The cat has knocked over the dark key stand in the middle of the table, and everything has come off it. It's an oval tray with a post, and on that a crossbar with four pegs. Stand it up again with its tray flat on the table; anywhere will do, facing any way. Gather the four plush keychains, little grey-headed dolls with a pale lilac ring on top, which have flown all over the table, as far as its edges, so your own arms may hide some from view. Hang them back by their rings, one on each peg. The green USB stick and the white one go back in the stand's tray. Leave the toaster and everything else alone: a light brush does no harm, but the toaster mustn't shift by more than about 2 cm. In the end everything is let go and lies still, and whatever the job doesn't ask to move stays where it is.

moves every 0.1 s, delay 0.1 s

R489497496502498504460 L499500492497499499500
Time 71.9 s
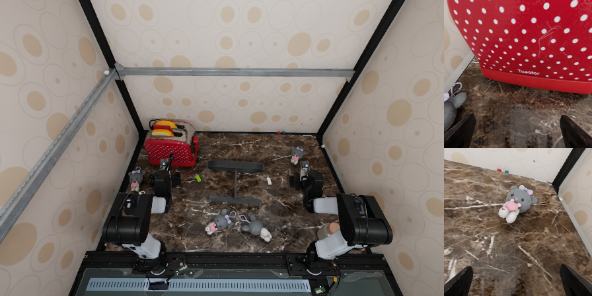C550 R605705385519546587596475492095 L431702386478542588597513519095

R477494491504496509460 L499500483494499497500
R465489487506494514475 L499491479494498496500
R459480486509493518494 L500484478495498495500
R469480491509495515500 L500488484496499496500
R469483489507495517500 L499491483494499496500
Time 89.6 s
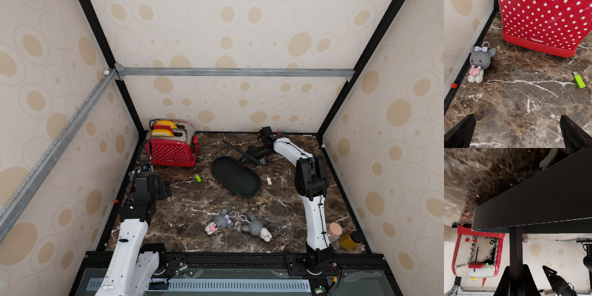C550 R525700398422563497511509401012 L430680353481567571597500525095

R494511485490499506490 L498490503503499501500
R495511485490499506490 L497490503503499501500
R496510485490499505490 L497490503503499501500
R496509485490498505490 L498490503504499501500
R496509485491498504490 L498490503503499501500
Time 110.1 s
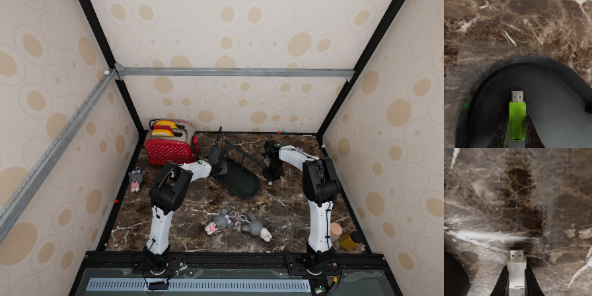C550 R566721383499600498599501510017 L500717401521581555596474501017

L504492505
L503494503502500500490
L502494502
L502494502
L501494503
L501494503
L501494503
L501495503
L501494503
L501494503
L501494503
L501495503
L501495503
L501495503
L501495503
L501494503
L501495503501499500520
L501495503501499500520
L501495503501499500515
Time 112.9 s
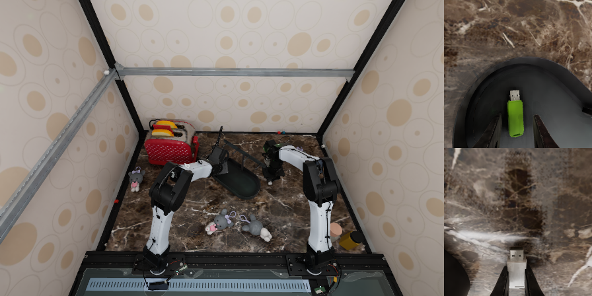C550 R566721383499600498599501510017 L501716402521581555597474501035

hold
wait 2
R503502498501499498490 L492491490499502500500
R507505496501499497490 L484483480498503501500
R507505496 L485483480498503500500
R506506496 L484475478498504501540
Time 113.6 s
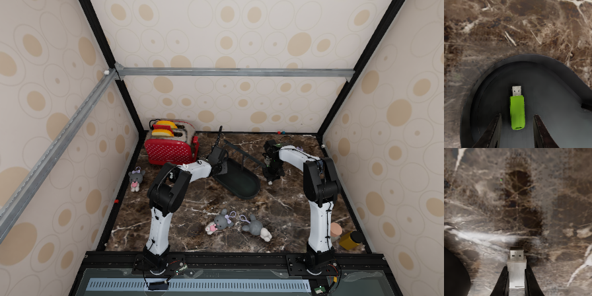C550 R566720383499600499599501510017 L500714399521581555597475501035

R504507497 L482472479498504501540
R504495497 L474477470496509504533
R504483497 L469481464495513507514
R504476497498500497490 L471487464495515508508
R510470491499498497490 L474493460494518509500
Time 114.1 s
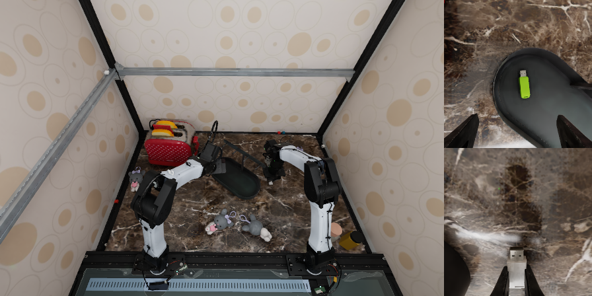C550 R566718383500600499599501511017 L493701392522582554597478495087

R518470482498497496490 L477496455494519509500
R522474473496496496490 L479497454494519509500
R523474469496495495490 L482496452494519509500
R523475468496495495490 L485496451494520509500
R520476470496494495490 L487499450494519509500
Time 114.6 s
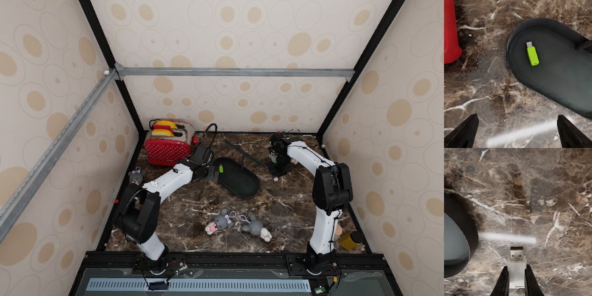C550 R570703379500600502599500514017 L485696378522586547597488477088

R513473471497493496490 L489501448494519510500
R507472471498493496490 L490502448494519511500
R503471471499492496490 L491503448494519512500
R495472471499493496490 L492504447494519512500
R486473471500493495490 L492505447494518512500
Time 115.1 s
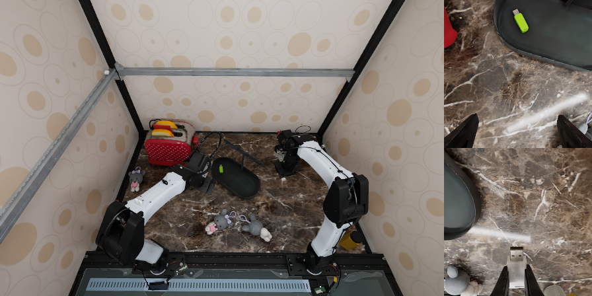C550 R572688370501600506598498521017 L482692362521590539590498457088

R482475473500494495490 L493506448494517512500
R476482477499495495490 L495507448494517512500
R472489479499497494490 L497508448494516513500
R471495482498498493490 L497510451494515512500
R468501486499498493490 L500512454494514513500
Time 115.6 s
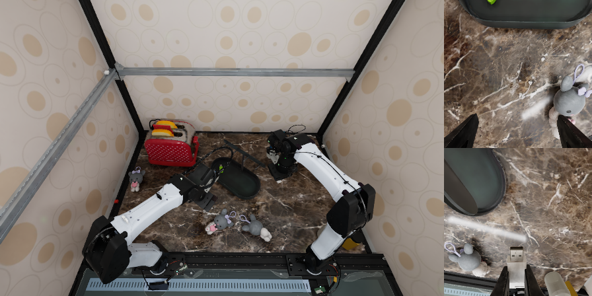C550 R561678361503600509594494533017 L484691344518593532578506438088

R466505491500499493490 L503514457494513513500
R465511495500500493490 L506514459494513513500
R463518503500500493490 L508515466494511512500
R463521510502500494490 L511517474495509512500
R463522515504500495490 L515516479496509511500
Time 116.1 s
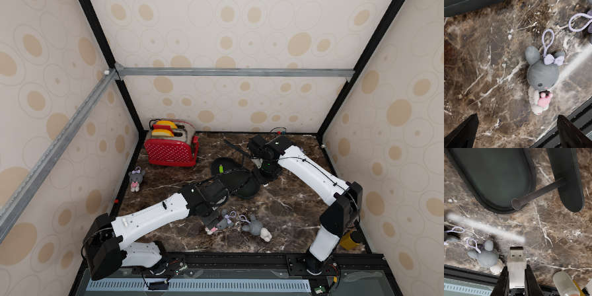C550 R545677357505599511591491540017 L489694329512596524561512422088

R472520514504500496490 L513509486498506507500
R471522518505499496490 L514508495500506505500
R469525521505499496490 L516510501500507504500
R465529523505498495490 L519514504500508504500
R463535524504496495490 L515511503500507502500
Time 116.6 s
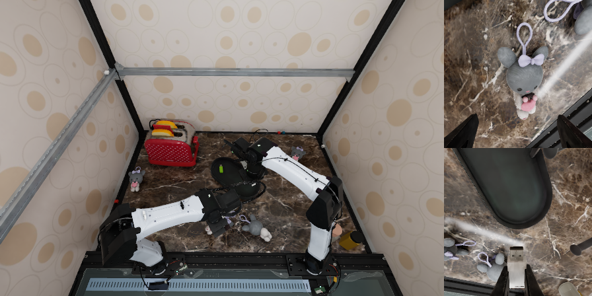C550 R533681360507599516589487543017 L496699325505598521551516416088

R465537525504495494490 L509505502501505500500
R468536526505495494490 L504500502501503499500
R469538527505495495490 L502498501500501499500
R471540527504495495490 L501498500
R473541528504496495490 L501497500500499499500
